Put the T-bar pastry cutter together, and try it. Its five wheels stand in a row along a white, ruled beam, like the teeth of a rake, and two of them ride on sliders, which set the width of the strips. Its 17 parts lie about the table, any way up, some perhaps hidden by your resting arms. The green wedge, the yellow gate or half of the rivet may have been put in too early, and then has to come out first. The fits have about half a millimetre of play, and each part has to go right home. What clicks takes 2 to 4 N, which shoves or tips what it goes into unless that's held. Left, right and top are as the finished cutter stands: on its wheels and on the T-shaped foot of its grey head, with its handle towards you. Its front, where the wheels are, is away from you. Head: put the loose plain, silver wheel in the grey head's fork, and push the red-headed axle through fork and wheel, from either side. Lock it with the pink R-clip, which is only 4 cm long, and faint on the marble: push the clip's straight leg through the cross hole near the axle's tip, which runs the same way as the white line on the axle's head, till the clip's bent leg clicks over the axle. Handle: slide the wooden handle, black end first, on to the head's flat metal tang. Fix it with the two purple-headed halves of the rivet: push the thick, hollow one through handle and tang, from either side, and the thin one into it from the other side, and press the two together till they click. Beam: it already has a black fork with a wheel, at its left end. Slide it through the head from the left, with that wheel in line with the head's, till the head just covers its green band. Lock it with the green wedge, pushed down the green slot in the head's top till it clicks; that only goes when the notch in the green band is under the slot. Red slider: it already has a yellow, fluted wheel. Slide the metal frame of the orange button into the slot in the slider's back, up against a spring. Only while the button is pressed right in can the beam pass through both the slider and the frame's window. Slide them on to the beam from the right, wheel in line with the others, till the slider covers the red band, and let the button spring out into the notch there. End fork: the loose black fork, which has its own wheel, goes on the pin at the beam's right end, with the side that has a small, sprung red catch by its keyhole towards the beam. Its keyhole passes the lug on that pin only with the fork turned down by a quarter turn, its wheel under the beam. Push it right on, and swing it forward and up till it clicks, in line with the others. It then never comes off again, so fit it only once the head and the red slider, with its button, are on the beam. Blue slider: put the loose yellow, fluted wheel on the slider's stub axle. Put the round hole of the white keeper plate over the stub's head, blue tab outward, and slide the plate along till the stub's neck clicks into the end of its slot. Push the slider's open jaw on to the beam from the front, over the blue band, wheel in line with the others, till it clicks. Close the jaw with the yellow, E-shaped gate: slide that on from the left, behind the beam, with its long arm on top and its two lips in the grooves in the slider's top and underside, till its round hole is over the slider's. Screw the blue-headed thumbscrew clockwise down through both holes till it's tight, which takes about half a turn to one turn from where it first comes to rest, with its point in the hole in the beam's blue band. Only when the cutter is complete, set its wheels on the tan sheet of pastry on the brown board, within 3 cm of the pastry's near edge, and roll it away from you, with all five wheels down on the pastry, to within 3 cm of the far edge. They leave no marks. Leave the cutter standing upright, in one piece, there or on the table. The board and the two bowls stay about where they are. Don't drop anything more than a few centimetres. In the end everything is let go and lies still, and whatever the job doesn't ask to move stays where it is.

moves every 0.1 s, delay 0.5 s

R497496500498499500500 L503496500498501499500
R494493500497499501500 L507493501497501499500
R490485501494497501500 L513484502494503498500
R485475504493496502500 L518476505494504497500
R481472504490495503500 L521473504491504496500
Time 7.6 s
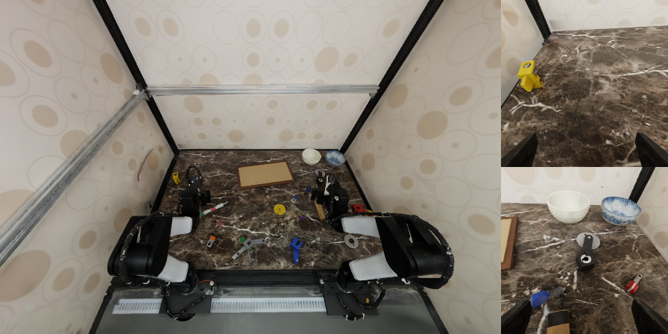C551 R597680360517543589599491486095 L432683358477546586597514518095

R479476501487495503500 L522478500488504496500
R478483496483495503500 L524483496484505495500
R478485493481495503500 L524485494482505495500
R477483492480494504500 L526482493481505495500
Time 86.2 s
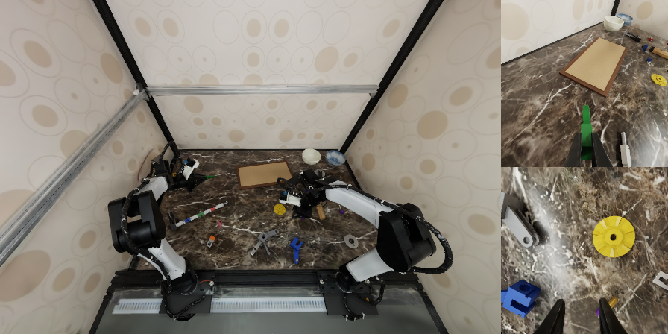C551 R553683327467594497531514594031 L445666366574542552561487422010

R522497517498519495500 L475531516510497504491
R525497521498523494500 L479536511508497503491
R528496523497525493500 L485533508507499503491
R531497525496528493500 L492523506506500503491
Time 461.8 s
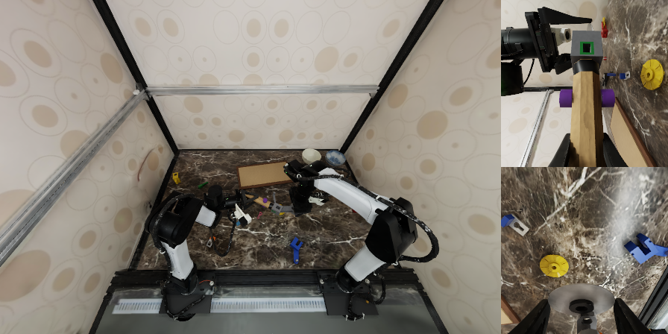C551 R551671326496600494506494400060 L510666338598505520495600499028

R469498494500498515500 L501499498
R469497495499498515500 L501499498
R470497496499498514500 L501498499
R470497497499498514500 L500498500
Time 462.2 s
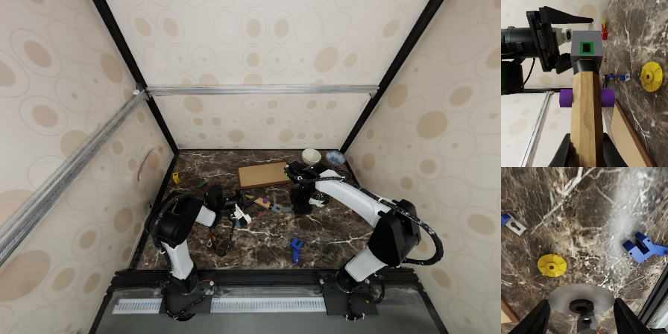C551 R551671325494600495506495400060 L510666338598505519495600499028

R470497497499498514500
R470497497499498514500 L500498499
R470496497499498514500 L501498500
R470496497498498513500 L501498500
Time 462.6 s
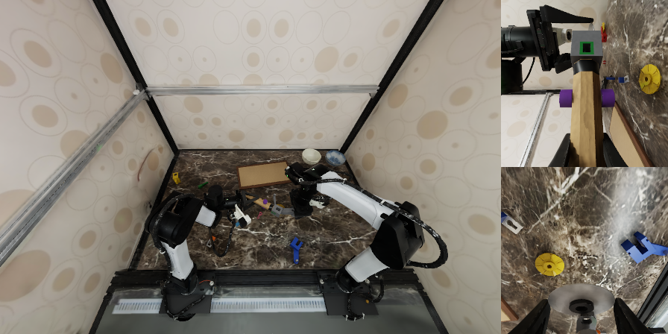C551 R551671324493600495506496400060 L510666337598505518495600498028

R470497497498498513500 L500498500
R470496497498498513500 L500498500
R470496497498498513500 L500498500
R470496497498498513500 L500498500
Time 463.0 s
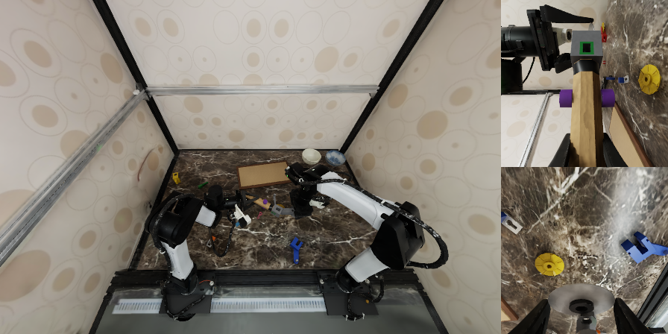C551 R551671324493600495506496400060 L510666337598506518495600498028

R470497497498498513500 L501498499
R470496497498498513500 L501498500
R471496498499499513500 L501498499
R472496499499499513500 L501498499
R472496499499499514500 L501498499
R472496499499499514500 L501498499
R472497499499499513500 L501498499
R472496499499499514500 L501498499
R472496499499499514500 L501498499
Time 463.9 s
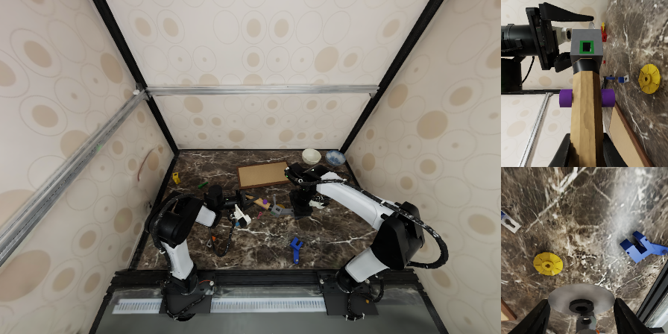C551 R551671323493600495506495400060 L510666337598506518495600498028

R472496499499499513500 L501498499
R472496499499499513500 L501498499
R472496499499499513500 L501498500
R472496499499499513500
R500500500500500500500
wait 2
R498500500
R497500500
R498500500
R499500500500500500500
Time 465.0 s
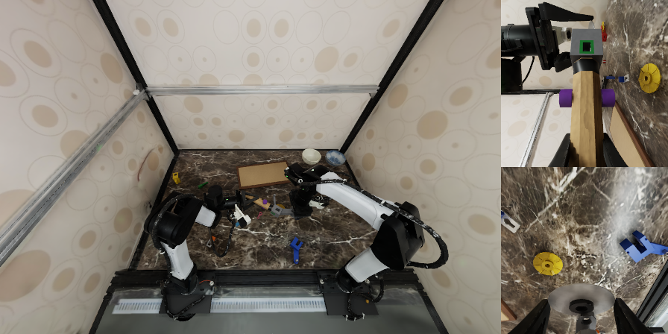C551 R551671323493600495506496400060 L510666337598506519495600498028

R500500500
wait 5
R497500499500500502500
R494499498500500503500
R492499496500500505500
R490499495500500506500
R488499494500500508500
R485499495499500509500
R482500494499501510500
R480499494498501511500
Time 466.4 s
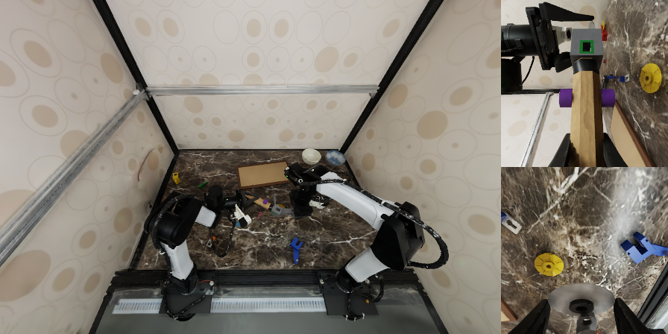C551 R551671323494600496506496400060 L510666337598505519495600499028

R477499494499500512500
R475499494499501513500
R475498495498499515500
R475498497498499514500
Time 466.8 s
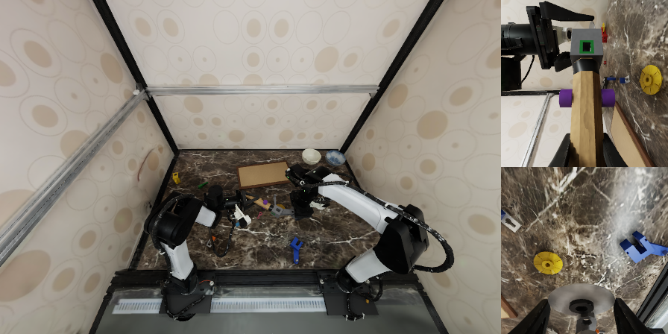C551 R551671322492600497507497400060 L510666337598505518495600499028

R476498498499499513500
R477498500499499512500
R478498500500499511500
R478498501500499511500
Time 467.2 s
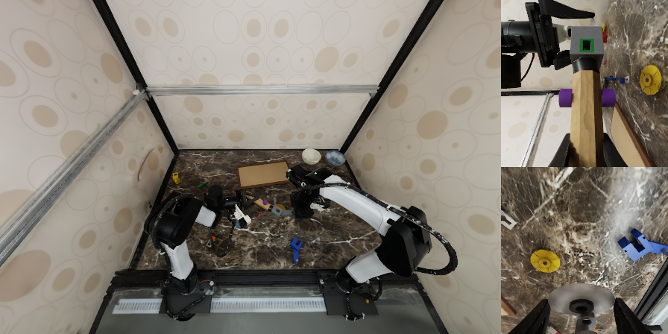C551 R550671321489599496507497400060 L510666337598505518495600499028

R478498501500499511500
R479498502500499511500
R479498502500499511500
R479498502500499511500
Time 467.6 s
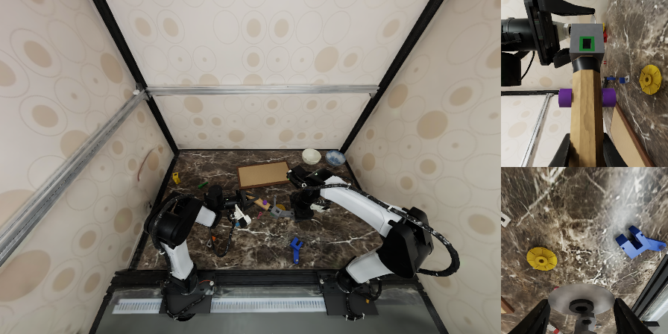C551 R550671320487599495507496400060 L510666337598505518495600499028

R479498502500499511500
R479498502500499511500
R479498502500499510500
R479498502500499510500
R479498502500499510500
R479498502500499510500
R485498502500499508500
R495500501500500503500
R500500500500500500500
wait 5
R497500499500500501500
R494499498500500502500
R492499497500500503500
R489498496500500504500
R487498495500500505500
R486498495500498507500
R486498496500499507500
R487498497500499507500
R487498498499499507500
R487498499499500507500
R488498499499500507500
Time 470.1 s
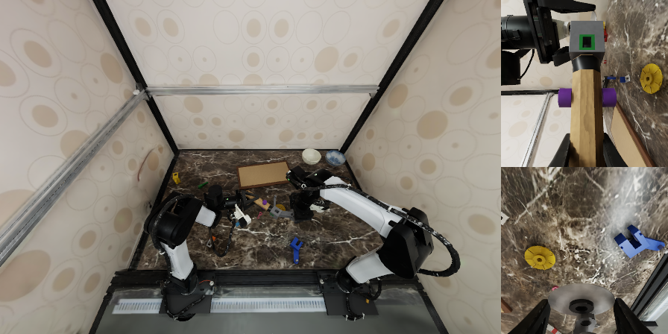C551 R549671319487599495508496400060 L510666337598505518495600499028

R488498499499500507500
R488498499499500507500
R488498499499500507500
R488498499499500507500
R488498499499500506500
R489498501500499506500
R489498501500499505500
R490498501500499505500
R490499502500499505500 L500501498
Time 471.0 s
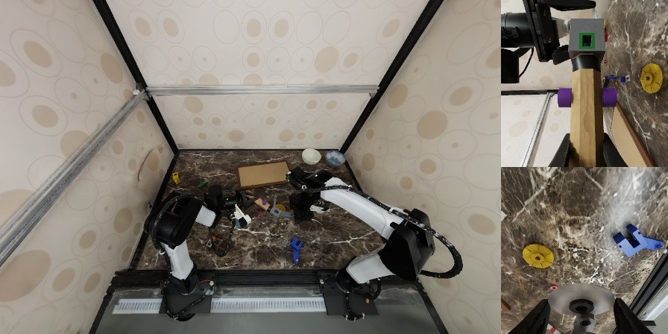C551 R549671318486599495509496400060 L510666337598505518495600499028

R490499502500500505500 L500501498
R490499502501500505500 L500501498
R490499502501499504500 L500501498
R491499502501500504500 L500501497
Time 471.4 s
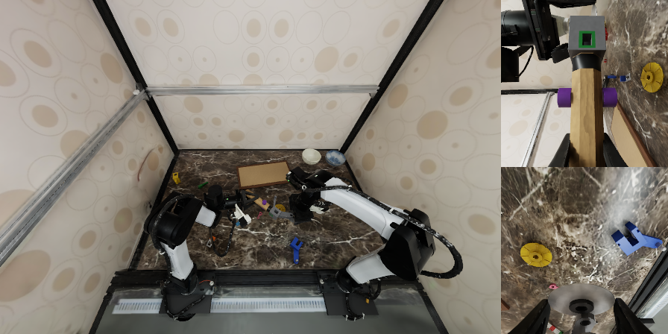C551 R548671318486599494509496400060 L510666338598505519495600499028

R492498503501500504500 L500501497
R492498503501500504500 L500501497
R492498504501500504500 L500501497
R492498503501500504500 L500501497
R492498503501500504500 L501501497
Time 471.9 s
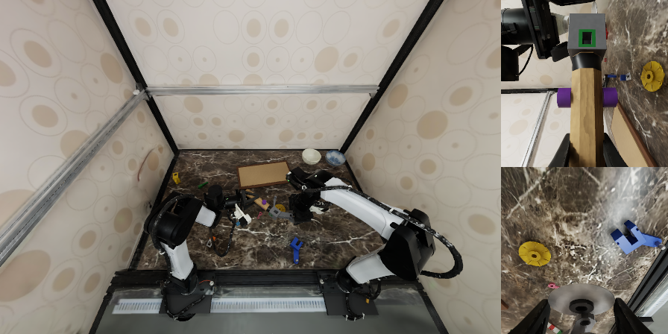C551 R548671318485599494509495401060 L510666338598505520495600499028

R492498503501500504500 L500501497
R494499503501500503500 L500501497
R498499501500500501500 L500501497
R500500500500500500500 L500501497
L500501497
L500501497
L500501497
L500501498
L500501498
L500501498
L500501498
L500501498
L500501498
L500501498
L500501498
hold
L500501498
hold
R498499500
R495499499501500501500
R492498499
R491498500501498504500
R492498501502499504500
R492498503502499504500
R492497504502500504500 L500500503
R492497505502500504500 L500500503
R492497505502500504500 L500500503
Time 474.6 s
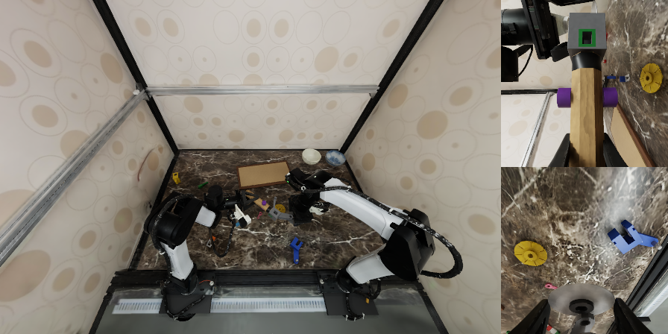C551 R548671316486599492510494401060 L510666337598505518495600499028

R492497505502500504500 L500500503
R492497505502500504500 L500500503
R492497505502500504500 L500500503
R492497505502500504500 L500500503
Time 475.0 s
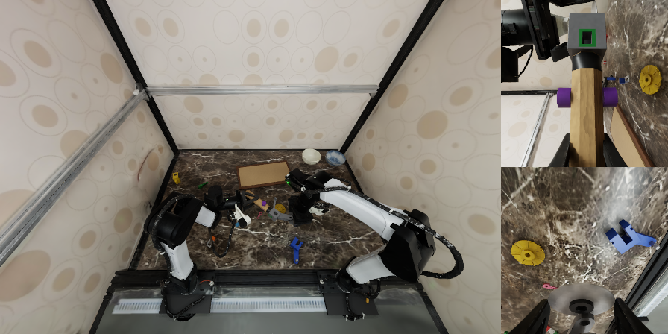C551 R547671316485599492511493401060 L510666337598505518495600499028

R492497505502500504500 L500500503
R492497505502500504500 L500500503
R492497505503500504500 L500500503
R492497505502500504500 L500500503
R494498504502500503500 L500500503
R498499501501500501500 L500500503
R500500500500500500500 L500500503
L500500503
L500500502
L500500502
L500500502
L500499502
L500499502
L500500502
L500500502
L500500502
L500499502
L500500502
L500500502
L500500502
L500499502
R497499500 L500499502
R494499499501500501500 L500499502
R492499498501500502500 L500500502
R491498498501498504500 L500500502
R491498499501499504500 L500500502
R492498501501499504500 L500500502
R492498502501499504500 L500500503
R493498502501499504500 L500499503
R493498502501499504500 L500500503
R492498502501499504500 L500499503
R492498502501499504500 L500500503
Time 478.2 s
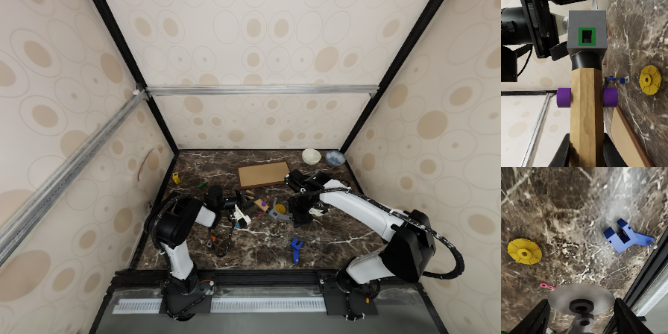C551 R547671315485599491512493401060 L510666336598505518495600499028

R493498502501499504500 L500500503
R492498502501499504500 L500500502
R492498502501499504500 L500500502
R492498502501499504500 L500500503
R493498502501499504500 L500500502
R493498502501499504500 L500500503
R494499502501500503500 L500500503
R498500500500500501500 L500500502
R500500500500500500500 L500500502
L500500503
L500499503
L500500502
L500500503
L500500502
L500499503
L500500503
L500499503
L500500502
L500500502
L500500503
L500500502
L500500502
L500500503
R497499499 L500500503
R494499499501500502500 L500500503
R492498498 L500499502
R491498499501498504500 L500500503
R491498500501499504500 L500500503
R492498501501499504500 L500500502
R492498502501500504500 L500500503
R493498502501500504500 L500500502
R493498502501500504500 L500499502
R493498502501500504500 L500500502
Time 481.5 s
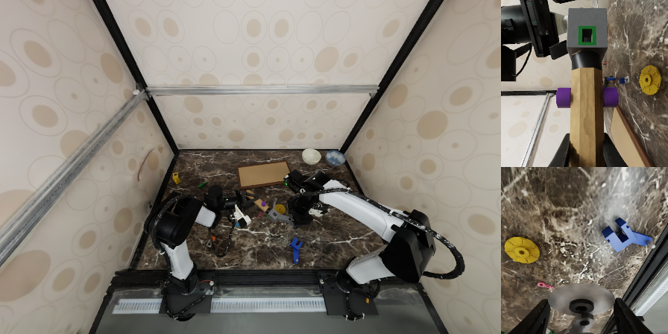C551 R546671314485598491513493401060 L510666336598505518495600499028

R493498503501500504500 L500500502
R493498503502500504500 L500500502
R493498503502500504500 L500499503
R493498503502500504500 L500500502
R493498503501500503500 L500500503
R493498503502500503500 L500500503
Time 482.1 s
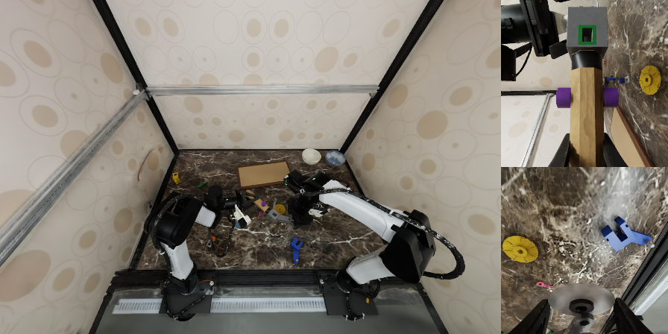C551 R546671313485598490513492401060 L510666336598505518495600499028

R493498503502500503500 L500500503
R495498502501500502500 L500500502
R499499501500500501500 L500500503
R500500500500500500500 L500499502
L500500502
L500500502
L500500502
L500500502
L500500503
L500500502
L500500502
L500500502
L500500502
L500500502
L500500502
L500500502
L500500502
L500500502
R503500501501495500500 L500500502
R507500502502490501500 L500499502
R510501502502486501500 L500500502
R513501503503484501500 L500500502
R516501503503483500500
R519501502503483499500
R522502501502483498500
R525503500502482497500
R525504497500487494500
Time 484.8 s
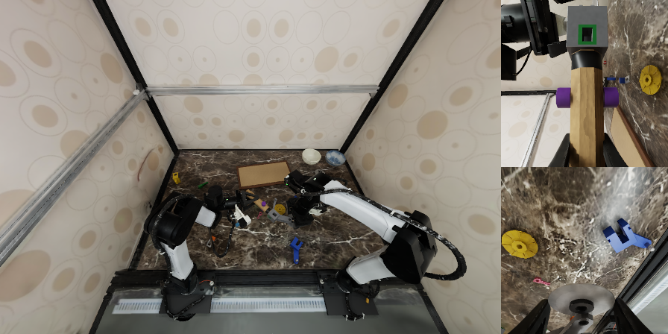C551 R546671314483598491524495403060 L510666337598505518495600499028

R527502493500493493500 L498500501
R528499491501497494500 L498501500
R528496490502500496500 L498501500
R528494490503501497500 L497502500
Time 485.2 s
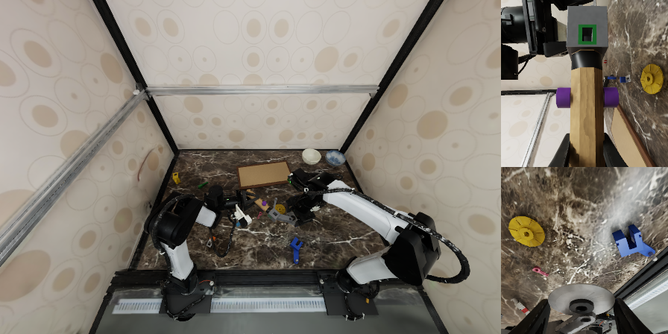C551 R545670316476597493540504409060 L511666337598505518495600499028

R527497490500501494500 L497505500
R526501490498501492500 L496508499
R525503491497502490500 L496511499498499502490
R525503491496502490500 L496512499497499503490
